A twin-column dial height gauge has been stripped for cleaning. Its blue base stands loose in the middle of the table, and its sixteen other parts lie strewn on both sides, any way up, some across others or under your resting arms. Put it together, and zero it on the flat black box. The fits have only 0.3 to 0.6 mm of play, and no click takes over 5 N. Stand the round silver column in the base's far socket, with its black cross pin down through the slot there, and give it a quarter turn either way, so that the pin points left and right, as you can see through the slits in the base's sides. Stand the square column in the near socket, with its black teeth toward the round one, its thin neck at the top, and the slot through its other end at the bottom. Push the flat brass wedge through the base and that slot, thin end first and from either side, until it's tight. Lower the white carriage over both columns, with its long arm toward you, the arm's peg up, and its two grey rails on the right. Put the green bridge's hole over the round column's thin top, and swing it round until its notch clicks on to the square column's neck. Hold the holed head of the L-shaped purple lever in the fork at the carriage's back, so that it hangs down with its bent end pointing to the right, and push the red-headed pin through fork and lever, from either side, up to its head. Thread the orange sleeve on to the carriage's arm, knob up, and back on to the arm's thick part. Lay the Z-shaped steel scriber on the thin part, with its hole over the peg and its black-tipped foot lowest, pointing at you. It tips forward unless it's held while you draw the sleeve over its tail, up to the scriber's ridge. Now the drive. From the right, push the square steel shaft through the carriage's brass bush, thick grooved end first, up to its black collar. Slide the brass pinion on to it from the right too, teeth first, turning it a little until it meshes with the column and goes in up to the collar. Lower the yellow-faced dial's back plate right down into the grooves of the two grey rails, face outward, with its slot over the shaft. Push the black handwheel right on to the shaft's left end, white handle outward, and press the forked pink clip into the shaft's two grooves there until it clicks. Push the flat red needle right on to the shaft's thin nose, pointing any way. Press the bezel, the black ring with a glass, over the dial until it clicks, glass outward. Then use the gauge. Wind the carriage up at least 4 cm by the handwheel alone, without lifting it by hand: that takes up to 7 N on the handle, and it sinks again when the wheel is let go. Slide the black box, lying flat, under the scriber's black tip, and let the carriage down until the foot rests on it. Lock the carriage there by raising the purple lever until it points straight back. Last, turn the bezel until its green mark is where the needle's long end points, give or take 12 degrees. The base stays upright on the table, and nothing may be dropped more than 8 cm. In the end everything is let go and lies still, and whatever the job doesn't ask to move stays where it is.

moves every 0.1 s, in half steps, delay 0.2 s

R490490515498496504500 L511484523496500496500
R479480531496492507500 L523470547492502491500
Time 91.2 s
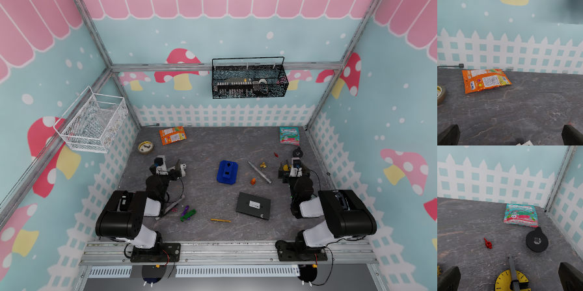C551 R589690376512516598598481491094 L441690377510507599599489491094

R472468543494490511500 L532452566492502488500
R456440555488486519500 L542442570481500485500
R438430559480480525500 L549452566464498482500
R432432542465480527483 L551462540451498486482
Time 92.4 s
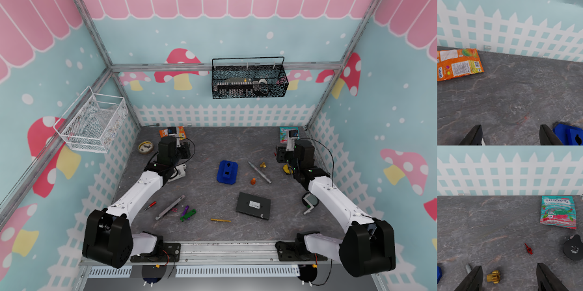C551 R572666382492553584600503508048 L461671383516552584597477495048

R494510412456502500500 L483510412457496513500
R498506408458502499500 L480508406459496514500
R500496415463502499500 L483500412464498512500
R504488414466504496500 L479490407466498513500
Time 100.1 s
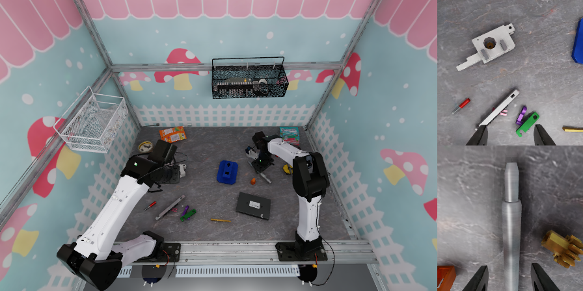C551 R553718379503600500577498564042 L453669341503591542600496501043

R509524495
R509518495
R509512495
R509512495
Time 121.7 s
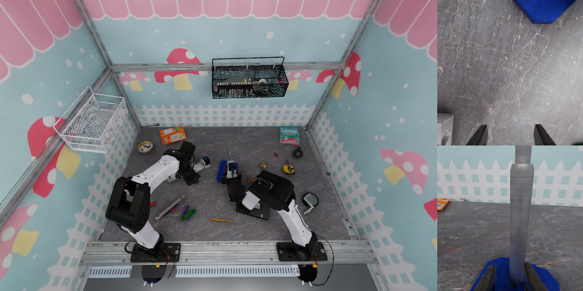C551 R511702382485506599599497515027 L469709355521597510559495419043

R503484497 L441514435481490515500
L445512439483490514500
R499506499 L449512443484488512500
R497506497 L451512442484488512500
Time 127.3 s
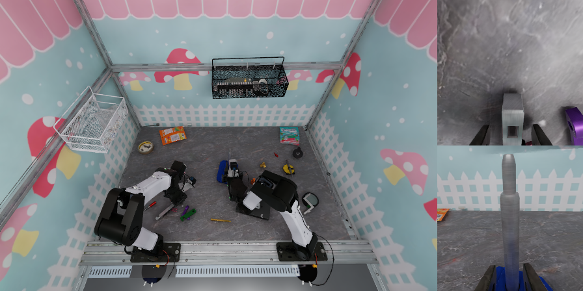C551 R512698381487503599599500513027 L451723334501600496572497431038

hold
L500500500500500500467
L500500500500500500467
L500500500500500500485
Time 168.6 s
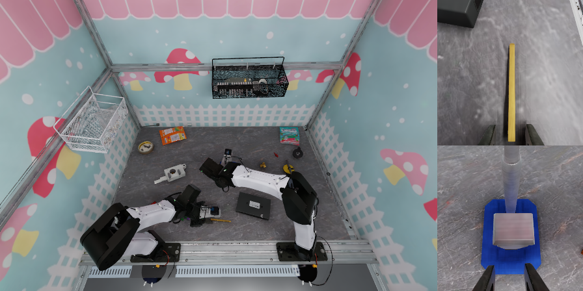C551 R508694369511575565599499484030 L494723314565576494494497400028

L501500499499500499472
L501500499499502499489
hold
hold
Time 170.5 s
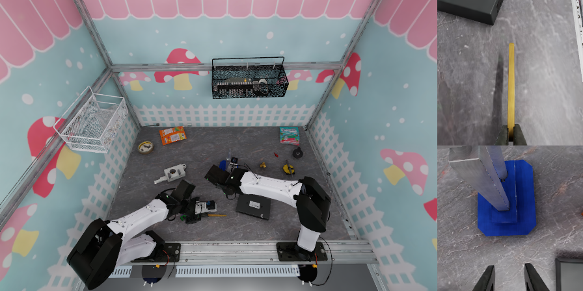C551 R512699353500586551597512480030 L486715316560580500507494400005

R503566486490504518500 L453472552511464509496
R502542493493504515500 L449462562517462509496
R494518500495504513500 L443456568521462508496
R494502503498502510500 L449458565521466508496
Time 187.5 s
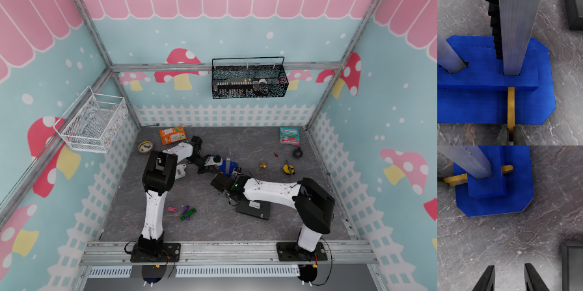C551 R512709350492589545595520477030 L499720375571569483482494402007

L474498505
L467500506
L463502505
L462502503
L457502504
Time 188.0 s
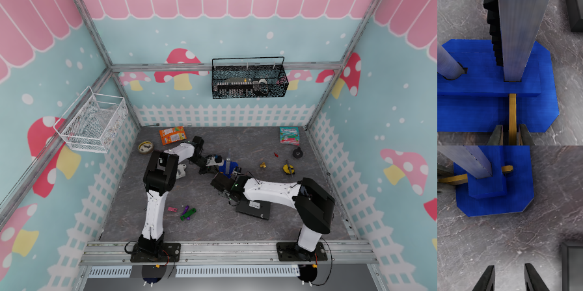C551 R512709350492589545595520477030 L500720375571568482481495402016

L459498503
L463496505
L470492503
L473492503
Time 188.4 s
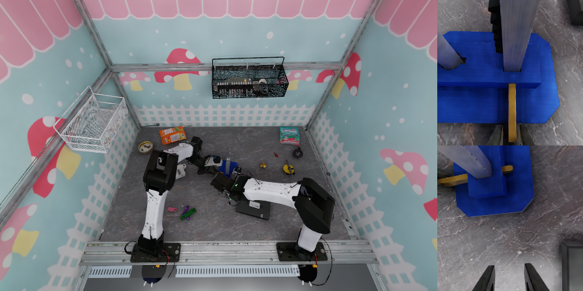C551 R512709350492589545595520477030 L498722375570569482481494402016

L473492503
L473492503
L477494502
L486494500
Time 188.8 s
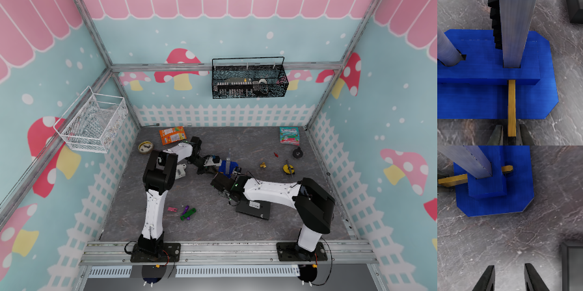C551 R512709350492589545595520477030 L497721375570569482481494402016

L497494497
L501494499
L501494499
L503494500
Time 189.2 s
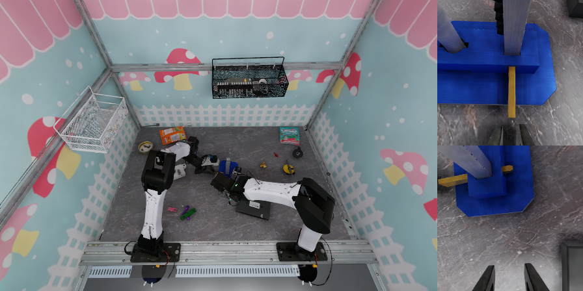C551 R512709350492589545595520477030 L495721375570569482481494402016

L503494500
L503494500
L503494500
L503494500
L503494500
L501494501
L501494501501500499485
L501496501501500499485
L508496500
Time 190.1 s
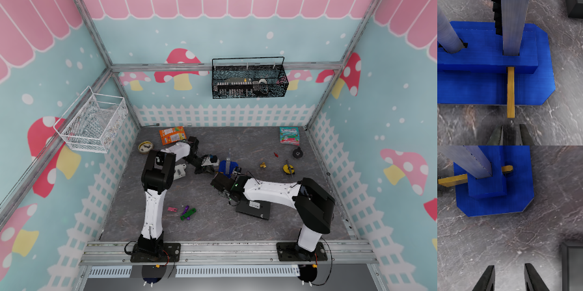C551 R512709350492589545595520477030 L495721375571569482481494402005

L514496498
L514496498
L516498496
L519500493
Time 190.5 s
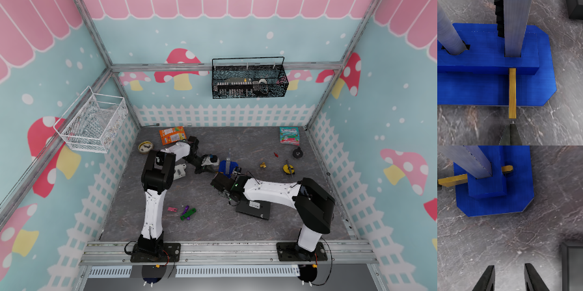C551 R512709350492589545595520477030 L495721376571568483481495402000

L519504493
L520504492
L519504491
L517504489
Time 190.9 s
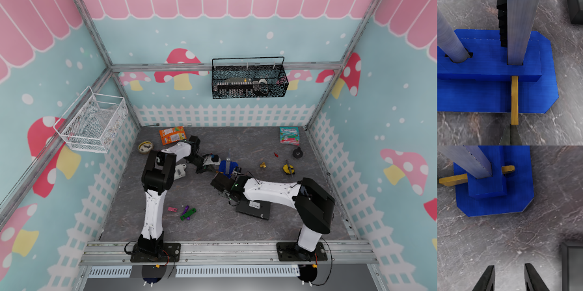C551 R512709350492589545595520477030 L497720376571568483482494402000

L517504489
L517504489
L517504489
L516504491
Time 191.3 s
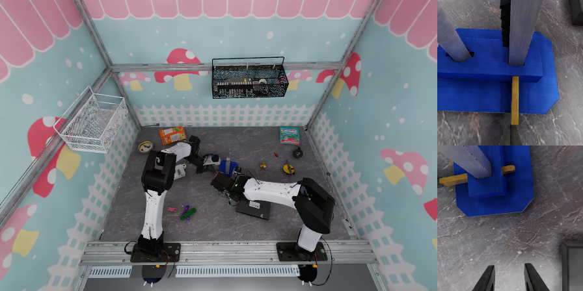C551 R512709350492589545595520477030 L497720376571568484483494402000

L516504491
L516502491
L516502491
L513500490
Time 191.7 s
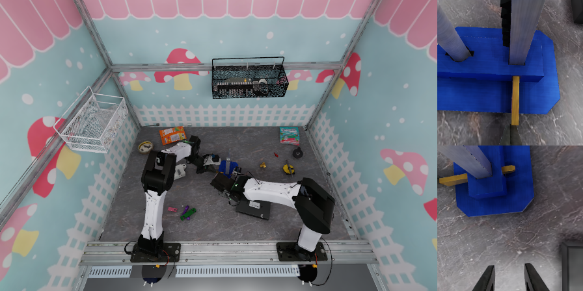C551 R512709350492589545595520477030 L497721376570570485484494401000

L513500490
L513500490
L513500490
L513500490
L513500490
L513500490
L513500490
L495500494
L477500497
L466474516503496503500
L454446536505486509500
L446408559512474516514
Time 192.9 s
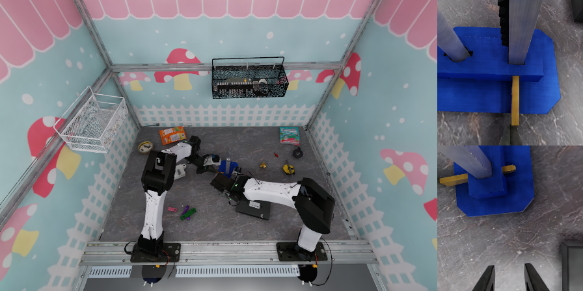C551 R512709350492589545595520477030 L497721376570570484483495402000

L443378576521464522513
L433366580523454525532
L423372576519448526522
L416382566515444524527
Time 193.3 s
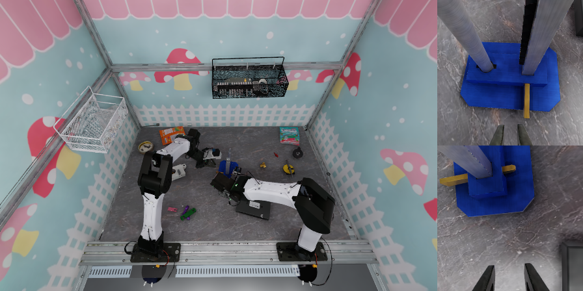C551 R512709350492589545595520477030 L496704382568573497491504400023

L412388561514442523515
L402402551511438523518
L395410547509436524510
L383464536501440530515
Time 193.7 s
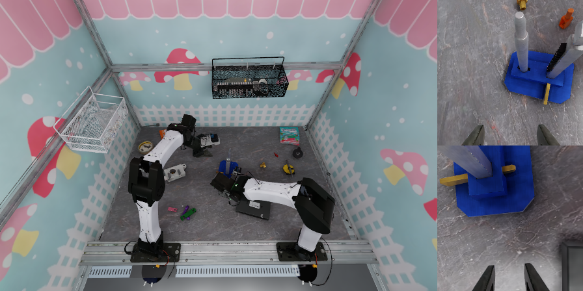C551 R512709350492589545595520477030 L491686388563576515509512401051

L373512529491444534510
L388536524489454529505
L395562514484462529510
L401576506481470529510
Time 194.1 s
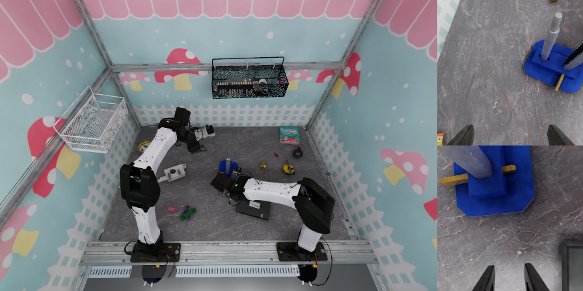C551 R512709350492589545595520477030 L480679391549582529531515406068

L402576502481472529506
L401580500479474531506
L402586496478476529506
L401590492475478529507
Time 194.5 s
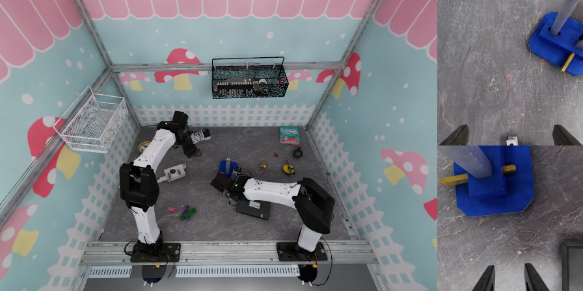C551 R512709350492589545595520477030 L474686389540588527537511408078

L401596489474478530505
L400598485472478532500
L403596479472480532500
L417574485478482526500
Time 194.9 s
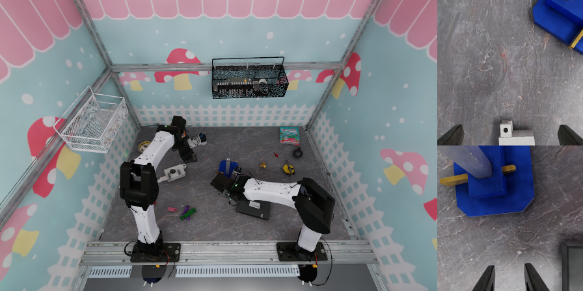C551 R512709350492589545595520477030 L465696386529594519541506409087

L418566484480484525500
L420562485481484524500
L420564482480484522500
L427556487482486519500
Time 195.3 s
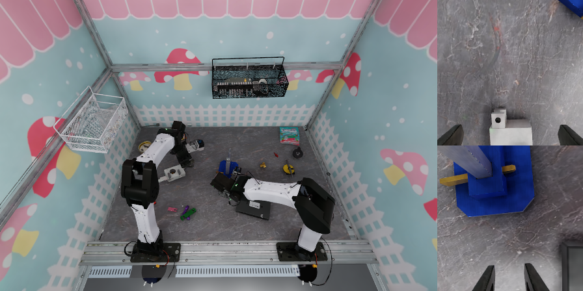C551 R512709350492589545595520477030 L461703383522597514544503410087

L432550487482488519500
L435546487484488518500
L435546487484488518500
L434546485484488518500
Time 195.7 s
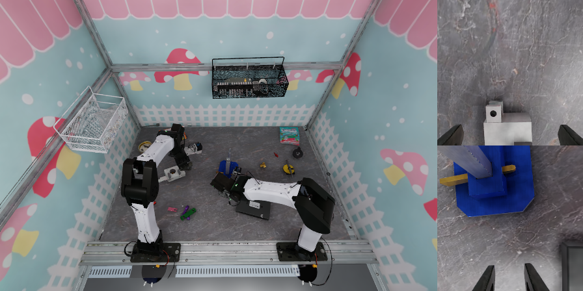C551 R512709350492589545595520477030 L457707381517598510546501411087

L435546487484488518500
L437544486484488518500
L437544486483488516500
L440540486484488515500
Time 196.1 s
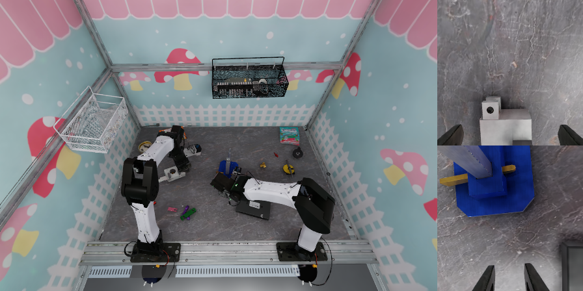C551 R512709350492589545595520477030 L455709379515599507547500412087

L444536490487490515500
L447532490488490514500
L449530493490490512500
L449528493490490512500
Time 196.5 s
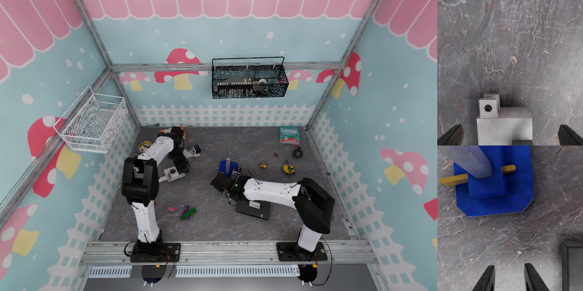C551 R512709350492589545595520477030 L454711378513599506547499412087

L449526496490490512500
L456524495491492511500
L473516495493496507500
L490504498
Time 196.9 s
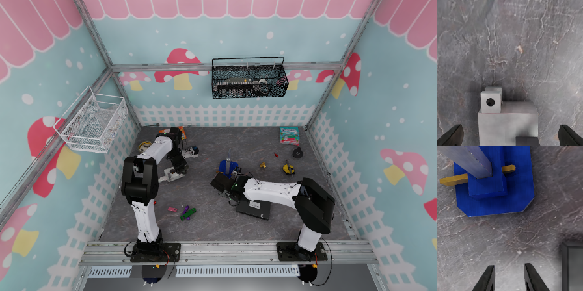C551 R512709350492589545595520477030 L449714378509600503551498414087

hold
hold
L501496504
L501496504
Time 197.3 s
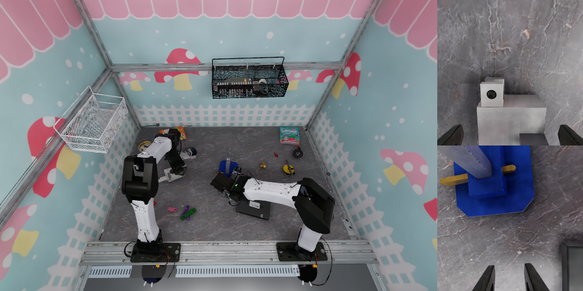C551 R512709350492589545595520477030 L447715377507600501551497414087

L501496504
L503496506
L503496506
L501496504
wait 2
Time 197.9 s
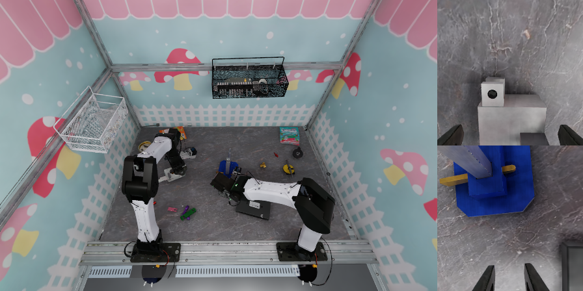C551 R512709350492589545595520477030 L447714377507600501551498414087

hold
L503512500
L506522500
L506530500
L506534497
L506534495
L506532495
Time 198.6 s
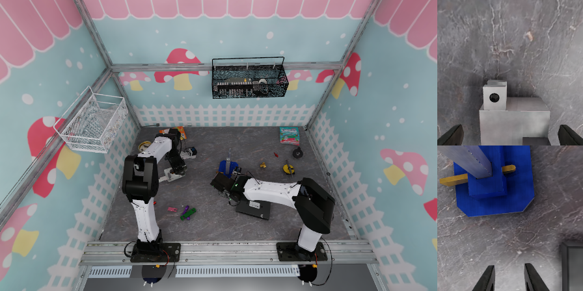C551 R512709350492589545595520477030 L447716378507600502551498414087

L507530496
L506530495
L507528493
L507522493
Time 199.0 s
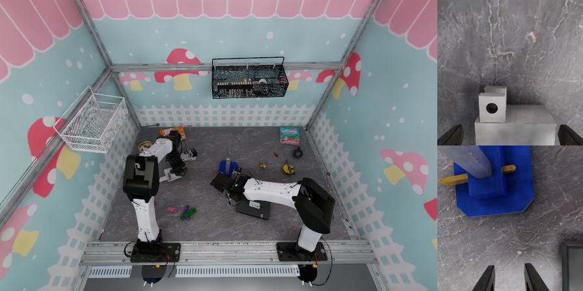C551 R512709350492589545595520477030 L447719378507600502551498414087

L507516493
L507512493
L506512492
L507512490
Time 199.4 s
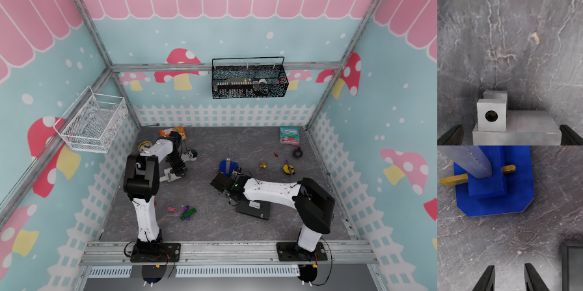C551 R512709350492589545595520477030 L447721378507600502551498414087

L506510492
L504506496
hold
L503502500500500500464
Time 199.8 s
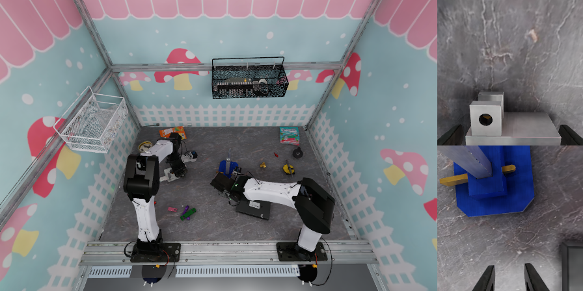C551 R512709350492589545595520477030 L447722377507600501551497414087

L501502499499500499464
L501502499499500499480
L501502499500500500488
L501500499500500500488
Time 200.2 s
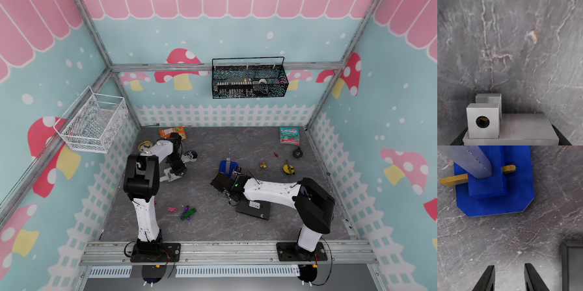C551 R512709350492589545595520477030 L448722377508600501551497414064

L501502499500500500488
L501502499
L500502500
L501502499
L500500500
R496498498500494494500 L501500499
R490494495502486490500 L500500500
R489492494505480485500
R485488495506476483500
R479482492509468478500
R476480492509460472500
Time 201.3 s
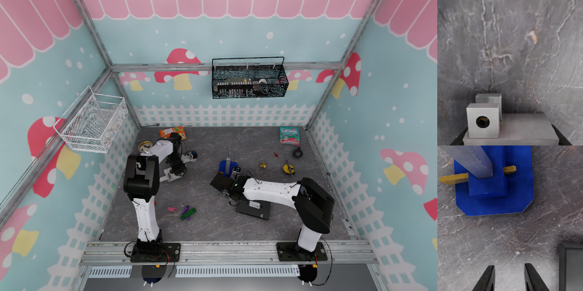C551 R512708350494589546597516482030 L448722377508600501551497414064

R476476492512454466500
R479476492512452464500
R480476491512452461500
R480476491512452461500
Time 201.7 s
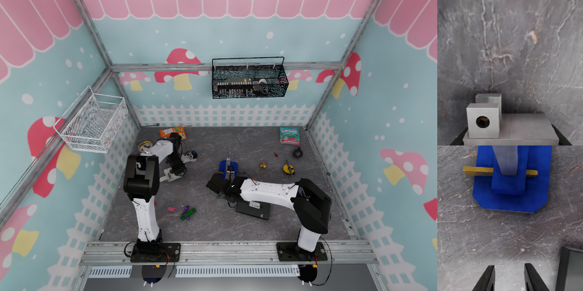C551 R508705348496587549600504501030 L448722377508600501551497414064

R480476491512452461500
R483476491512452461500
R480476491511452459500 L501476499
R480474491512452458500 L501450499
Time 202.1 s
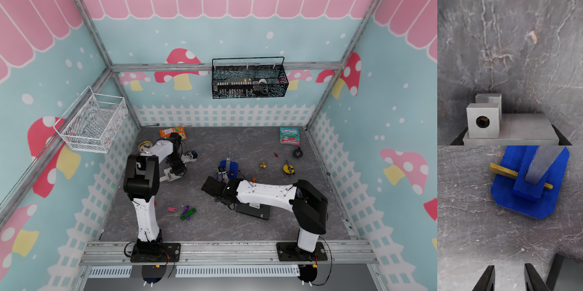C551 R504703346499585552597489520030 L448722377508600501551497414064

R479474490512452458506 L511432503502486496490
R481474488512452458506 L522416512503474492490
R481474488512454458506 L532412525509460486490
R481472488512454458500 L537416528512452483490
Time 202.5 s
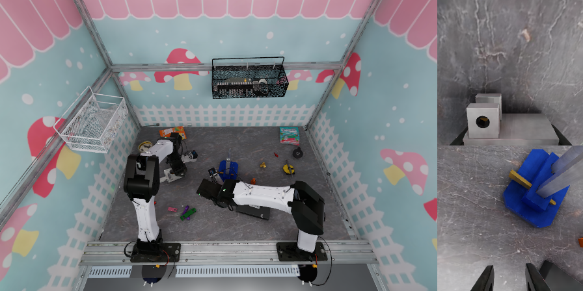C551 R501700344501582557587471540033 L448721376508600499553495416064

R481472488511454456500 L539420524510448482490
R482472487511454456500 L540416525512446481490
R482472487511456456506 L543408531513444479490
R481472485511456456506 L544402532513444476490
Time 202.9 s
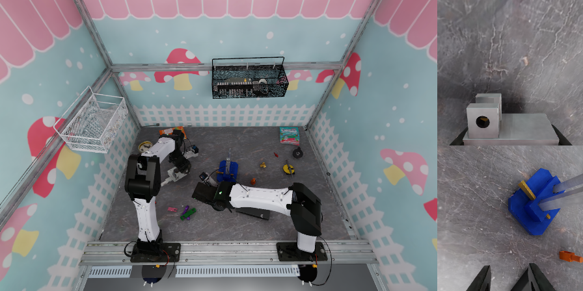C551 R497696341504578562567452556037 L455717377516599500572489431064

R481472485513456455506 L546400534515444475490
R481472485513456455500 L546402531512444475490
R482472484513456455500 L546402528511444473490
R481470482513458455500 L547402530509446472490
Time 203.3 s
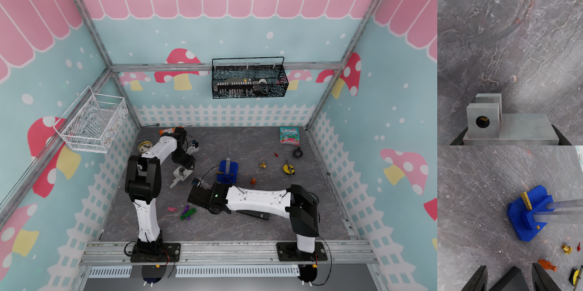C551 R495693339505574567544438565045 L462712378524597504586481452064

R481470482511458454505 L547402524506446472490
R481470482511458454505 L547400524505446470490
R482470481513458452505 L549400517502448470490
R485472481513460452500 L549400514499448470490
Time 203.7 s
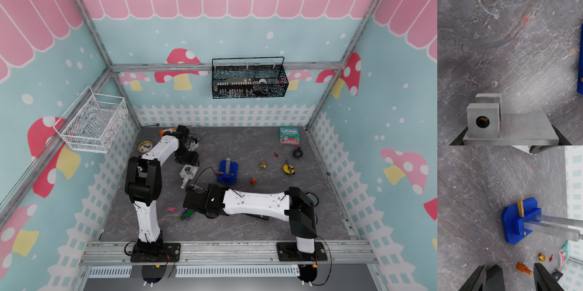C551 R492690336505570572517429568049 L469707378532595506593470477064

R484470480513460452500 L548404507497452470490
R482470478513460452500 L547408500495454472490
R484470480514460451500 L543412490491456473490
R482468478514460451500 L540416484488458476490
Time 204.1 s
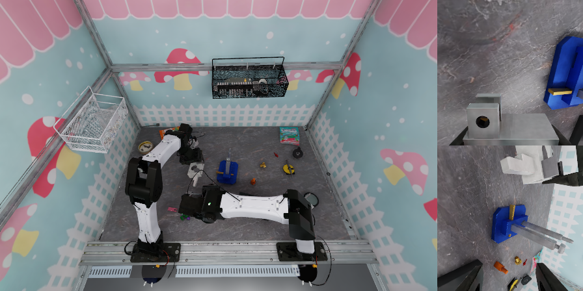C551 R491686332505565576489424565051 L477703378540591506592460502064

R482468478516462449500 L537424476482462478490
R482468478514462448500 L535432467478464480490
R484470477514462448500 L531438463478468482490
R486470477514464448500 L527442461479472484490
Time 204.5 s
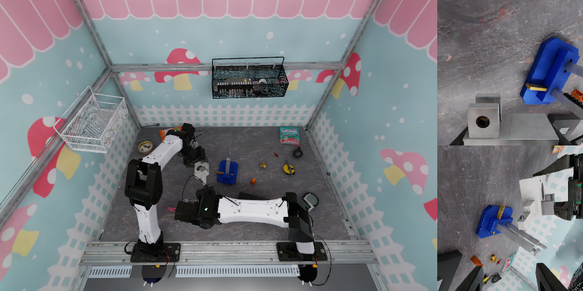C551 R488682329503559581462426555051 L482700373546589503586455524064

R492478483511474462500 L521446458479478487490
R495486489508482473500 L517452454479482490490
R497494494505490485500 L516456449478484491490
R497496494503494489500 L513460447476486492490
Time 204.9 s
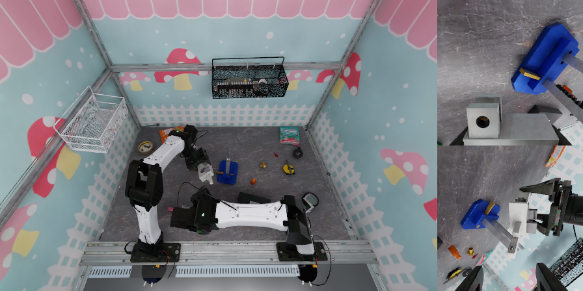C551 R488679327502554584443432545051 L486698368549587496580456541064

R497498494502496493500 L513458444476486492490
R497498494502496493500 L511458445476486495490
R496500496 L508456459485490495490
R496500496 L508454462486490494490
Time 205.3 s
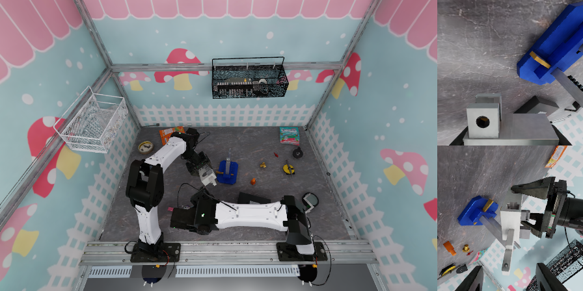C551 R488679327502553585440433544051 L488699362550586488577462551064

L505454465487492495490
L505456462487492495490
L505456470492494494490
L504456472492494494490
